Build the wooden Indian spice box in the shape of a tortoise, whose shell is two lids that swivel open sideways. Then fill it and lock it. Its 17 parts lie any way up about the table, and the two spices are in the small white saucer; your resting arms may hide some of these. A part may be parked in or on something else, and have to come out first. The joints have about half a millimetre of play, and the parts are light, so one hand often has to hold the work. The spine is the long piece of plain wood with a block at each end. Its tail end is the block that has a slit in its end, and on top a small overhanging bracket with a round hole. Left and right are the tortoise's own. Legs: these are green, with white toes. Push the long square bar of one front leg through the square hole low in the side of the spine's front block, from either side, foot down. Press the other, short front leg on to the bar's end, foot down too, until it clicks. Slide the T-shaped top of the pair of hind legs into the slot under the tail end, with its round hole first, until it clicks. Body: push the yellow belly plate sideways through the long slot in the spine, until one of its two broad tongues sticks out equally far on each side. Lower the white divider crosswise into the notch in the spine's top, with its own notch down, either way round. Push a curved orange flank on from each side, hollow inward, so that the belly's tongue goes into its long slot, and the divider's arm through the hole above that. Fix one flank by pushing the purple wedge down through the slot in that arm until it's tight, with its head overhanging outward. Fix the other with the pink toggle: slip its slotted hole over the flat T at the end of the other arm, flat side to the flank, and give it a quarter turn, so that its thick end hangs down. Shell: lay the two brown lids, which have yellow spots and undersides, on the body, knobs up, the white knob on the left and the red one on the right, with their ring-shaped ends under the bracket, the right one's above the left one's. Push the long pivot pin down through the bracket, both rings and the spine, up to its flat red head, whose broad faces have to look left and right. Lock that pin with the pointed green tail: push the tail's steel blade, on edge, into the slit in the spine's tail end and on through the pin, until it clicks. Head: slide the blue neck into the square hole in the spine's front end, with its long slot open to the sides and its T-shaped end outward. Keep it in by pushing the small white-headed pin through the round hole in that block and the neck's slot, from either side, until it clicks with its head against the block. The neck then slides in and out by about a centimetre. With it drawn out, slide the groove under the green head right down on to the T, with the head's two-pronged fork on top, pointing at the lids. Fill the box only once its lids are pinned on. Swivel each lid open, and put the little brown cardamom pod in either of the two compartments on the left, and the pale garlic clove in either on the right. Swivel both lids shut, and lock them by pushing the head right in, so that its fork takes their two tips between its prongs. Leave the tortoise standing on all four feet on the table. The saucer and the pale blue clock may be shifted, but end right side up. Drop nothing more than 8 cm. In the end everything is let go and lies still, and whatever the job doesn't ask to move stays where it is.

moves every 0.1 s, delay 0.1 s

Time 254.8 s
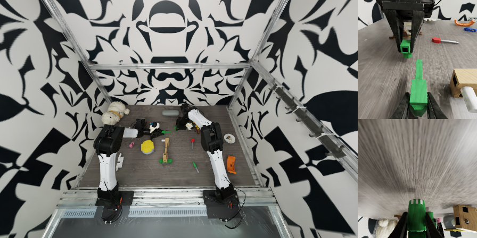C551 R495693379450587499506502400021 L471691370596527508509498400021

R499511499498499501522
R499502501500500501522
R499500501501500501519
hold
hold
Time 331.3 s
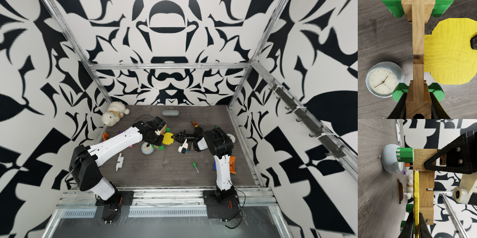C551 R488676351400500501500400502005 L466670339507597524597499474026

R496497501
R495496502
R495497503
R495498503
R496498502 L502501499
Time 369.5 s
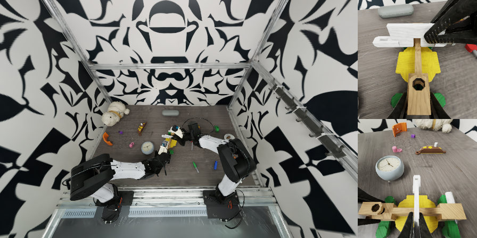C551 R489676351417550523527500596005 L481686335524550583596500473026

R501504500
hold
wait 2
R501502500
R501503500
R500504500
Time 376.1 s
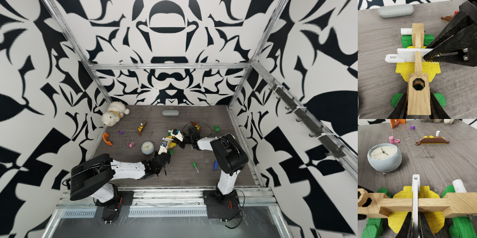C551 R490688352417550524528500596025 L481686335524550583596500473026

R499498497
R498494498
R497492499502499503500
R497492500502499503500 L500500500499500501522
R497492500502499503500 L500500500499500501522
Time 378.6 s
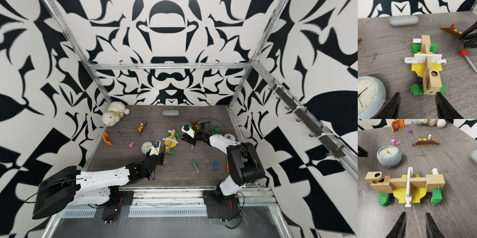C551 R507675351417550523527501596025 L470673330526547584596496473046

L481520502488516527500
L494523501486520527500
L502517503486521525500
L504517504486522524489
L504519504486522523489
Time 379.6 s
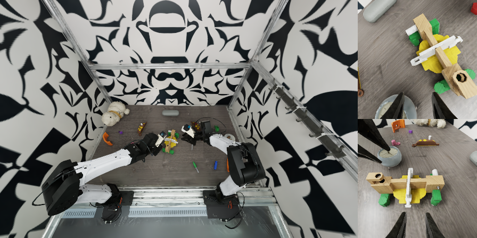C551 R507675351417550523527501596025 L468676342526577558571526434036

L502519500482527514500
L501518499483526511500
L500517497484524509500
L499516493485521507500
L498514490488516505500
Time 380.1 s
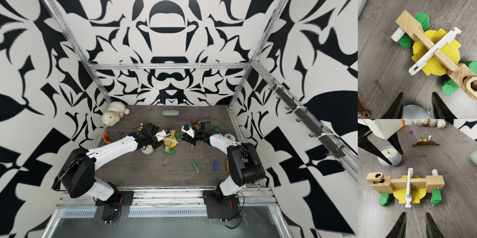C551 R507675351417550523527501596025 L469679348529587540548523416036

L498512490488514503500
L498511492488514503500
L498511497488515502500
L498511496488514502500
L497511491490511502500
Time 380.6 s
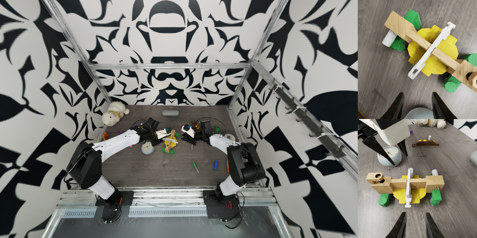C551 R507675351417550523527501596025 L469680350532590529535517408036

L498510487491508501500
L499509486492505501500
L499509489493503501500
L498508490494502501500
L498508491494502501500
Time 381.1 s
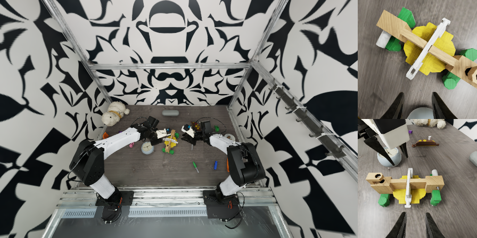C551 R507675351417550523527501596025 L469681349533591525530515406036

L498507492495502500500
L499505495496501500500
L499502498
hold
hold
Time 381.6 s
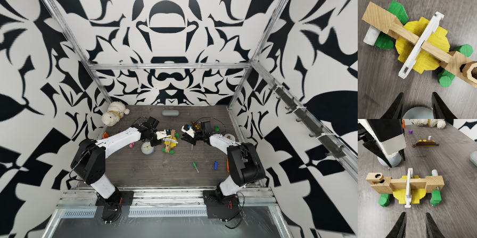C551 R507675351417550523527501596025 L469683347533592520529510405036

hold
R494492501501499496527 L500500506497507499500
R487484502502497491527 L499500511494513497500
R482477500504496485514 L497501515491519494500
R481477494504494479500 L495502511489522493500
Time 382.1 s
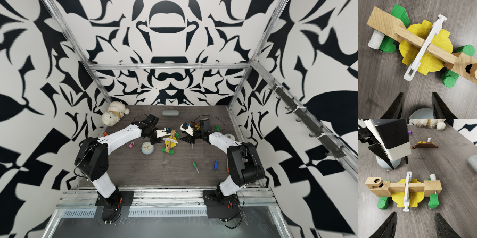C551 R504670353418552523525497597051 L468682351536592515523507403036

R486489487503494476500 L495501506489524490500
R491501484503494473500 L496498503489525487500
R496513482503494472500 L495496502490524484500
R498518482503493471500 L495495502490523481500
R499519484504492472500 L494493502492521479500
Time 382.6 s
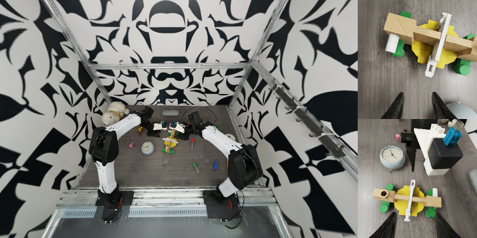C551 R494662350432570521511482598051 L464682362551586495497496400036

R500521485505491472500 L495492502493519477500
R501525486504491472500 L495490503496516475500
R502526486505490471500 L496489505497514473500
R503524487506490472500 L498489507499511472500
R504522487506489472500 L501490510501509472500
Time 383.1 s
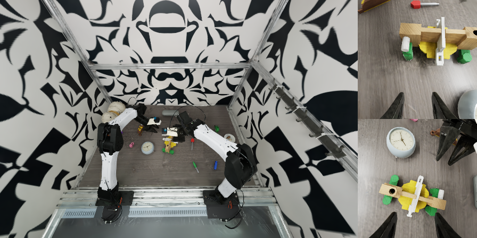C551 R489664345448583521494472596051 L460680370569571485480499402036

R506519488506489474500 L518495504500507476500
R507518490506490475500 L535499500500505481500
R509516491505492478500 L539501497498503486500
R508516491505491478500 L547505494498503490500
R507515491506490477500 L548512492496501493500
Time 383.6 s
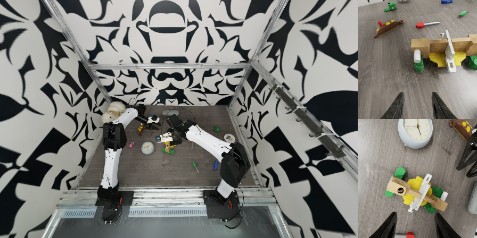C551 R487666341466591524474467591051 L466679375582554484474510404036

R507514493504491480500 L535514493495500496500
R507513492505490479500 L521511495495499497500
R508512491506489478500 L509504498496498498500
R505511489507487476500 L502504498495498498500
R505511488508486474500 L501504496495498498500
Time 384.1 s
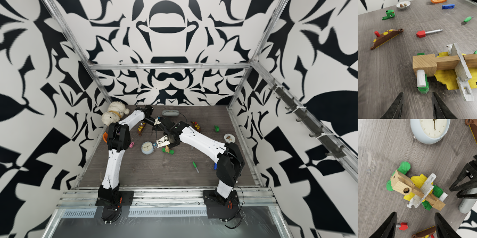C551 R485666338480594529455465582051 L477682373584552482473511404036

R506510490509486473500 L501504495495499499500
R508509491509486473500 L501503495495499499500
R509508492510486473500 L501500497
R509507492510485473500 L501500498
R508507492510485473500 L500501498
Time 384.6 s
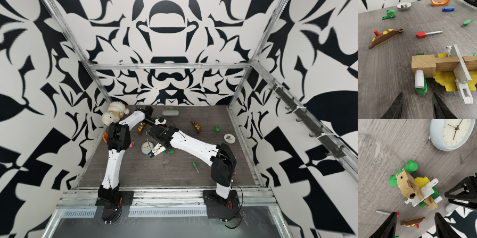C551 R482667333495592539433468568051 L477683373585550481474507404036

R507506493511485473500
R506507493511485473500
R506507493512485473500
R505510493512485473500
R504512494513485473500
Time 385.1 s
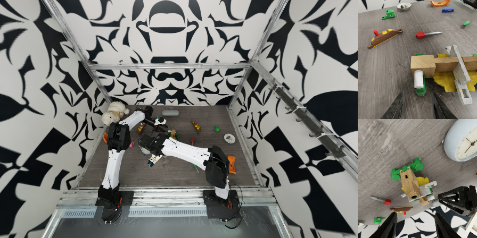C551 R478667329507586551416477549051 L477683372585549481474507404036

R504517495512486474500
R506520497511488476500
R508521498510490478500
R510519500508492481500
R510518501507493484500
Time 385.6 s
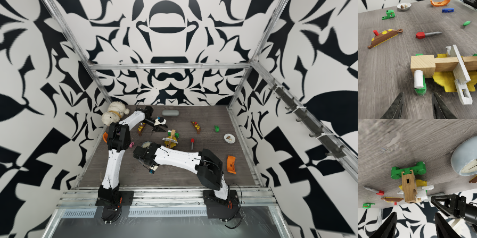C551 R476671326513579561408487536051 L477683372585549481474507404036

R510516503506494486500
R511517503505495486500
R510517502505495486500
R510518501505495486500
R510518501504495486500
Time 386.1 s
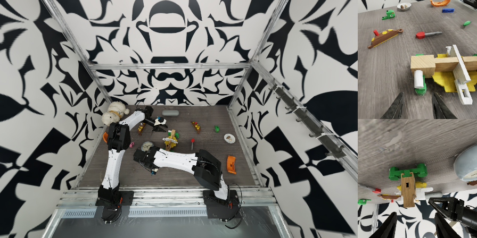C551 R476674326513575565405490531051 L477683372585549481474507404036

R510515501504496487500
R510511501503497488500
R511510501503498489500
R512510500502498489500
R512510500502498489500
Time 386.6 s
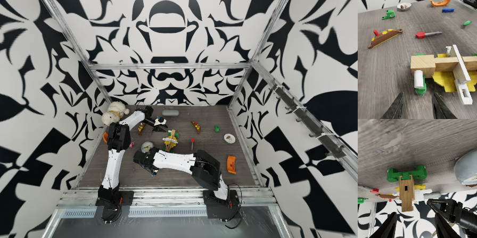C551 R475676327513573567405491529051 L477683372585549481474507404036

R512510500502498489500
R511509499501498490500
R508505499501499493500
R505501499500499496500
R503499500
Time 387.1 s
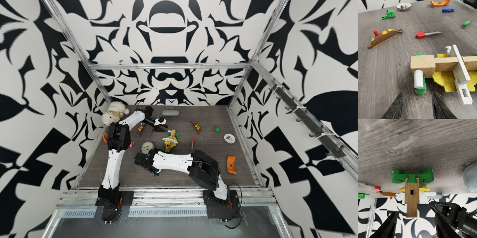C551 R478678327518571568404499527051 L477683372585549481474507404036

hold
hold
hold
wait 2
R503502503 L503501499500499501500
R507504505500499501500 L506503498501498501500
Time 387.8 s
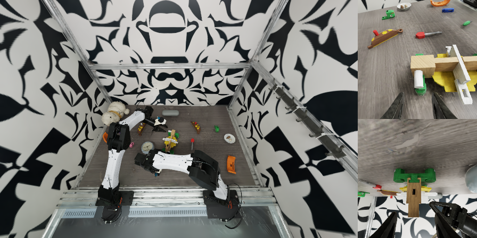C551 R478679327519571568404501526051 L477683372585549481474507404036

R506506508 L509504498
R502503510501499503500 L512498502504499500500
R496498514502500506500 L515490505506499500500
R495498513502500506500 L516488505506500500500
R496499513502500506500 L515490503505499500500
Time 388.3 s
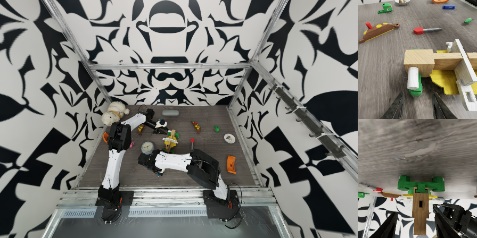C551 R481684329520571568403504525051 L479689370584550480475503403036

R497501512501500505500 L513491504505499500500
R497502513501500505500 L510490504505499500500
R497502513501500505500 L507486506506499500500
R497504512501500504500 L505485506505499500500
R497505512501500504500 L504486505505499500500
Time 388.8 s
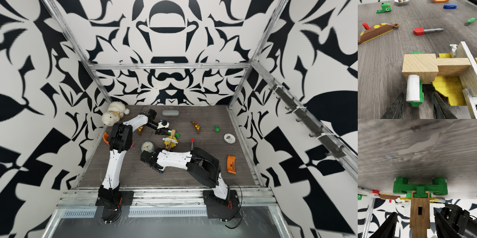C551 R482686333520570568403503525051 L482690370585549480475503403036

R496503509501500504500 L504485504505499500500
R496502506500500503500 L504485504505500500500
R495501504500500503500 L503485504505500500500
R496501503 L503487504504500500500
R496501503 L502492504
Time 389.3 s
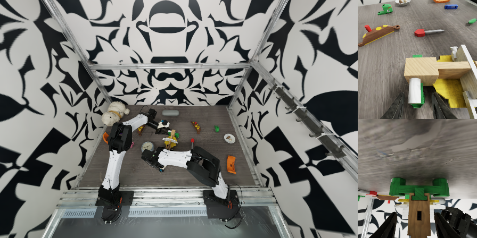C551 R482687334519570569403502525051 L482688370584550482476506403036

R496501503 L501496503
R497501502 L500498502
R498501501 L500499502
R498501500499500501460 L500499501501500499464
R498501500499500501460 L500500501500500499464
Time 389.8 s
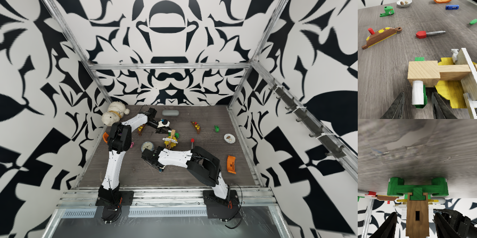C551 R482687335518570569403500525033 L483687371585551483476507403015

R499501500500500501467 L500501500500500500485
R499500499500500500475 L500501499499500500488
R499501499500500500475 L500500500500500500488
R499500499500500500475 L500501500499500500488
R500500499 L498501500
R501501499 L496500501
R503501499500501499490 L496501501500499500490
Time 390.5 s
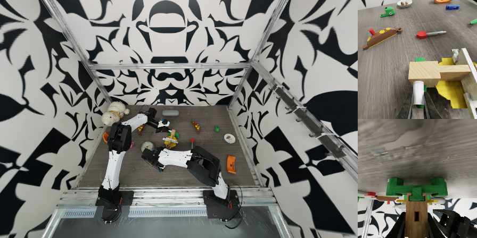C551 R482687335518570569403500525026 L483686371584551483476507403013

R504501498 L496501500
R505501498 L496501499
R506501498499502498490 L495501500500499500490
R506501498 L491501501
R505501498 L487501502
R505501498 L487501502
R505501498 L484501502
R505501498 L484500502
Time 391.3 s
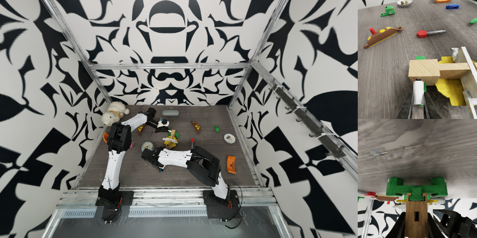C551 R482687335518570569403500525026 L481687372584551483476507403013

R505501498 L485500502
R505501498 L486500502
R504501498 L486500502
R503501499 L486500503
R503501499 L487500503
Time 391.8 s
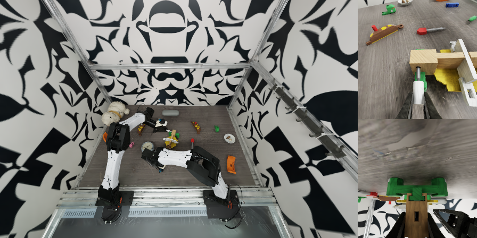C551 R483687334520570568404501527026 L477686372584551484477508403013

L491501502
L495504498
L498505496
L498505496
L498505496
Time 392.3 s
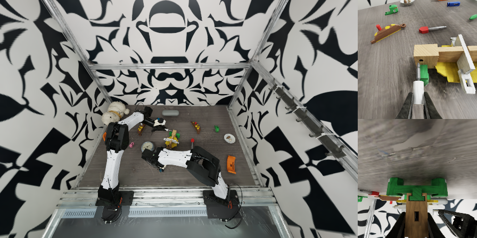C551 R483687334520570568404502527026 L475685374585551485477510403013

L498505497
L498505498
L499505499
L499505499
L499504500
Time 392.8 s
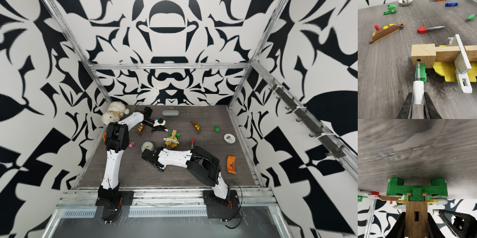C551 R483687334520570568404502527026 L475685373584551484477509403013

L500504499
L500504499
L501504499
L501504499
L500503500
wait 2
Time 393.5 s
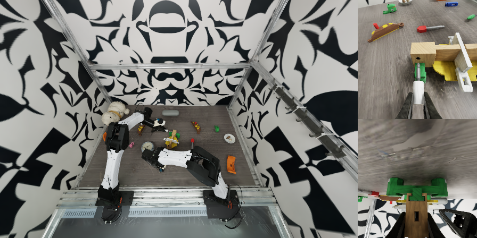C551 R483687334520570568404502527026 L475686373585551484477508403013

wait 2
L492495505499498502490
L484491509499497503490
L475494520498492506490
L469501527498488509490
L468509529496484512490
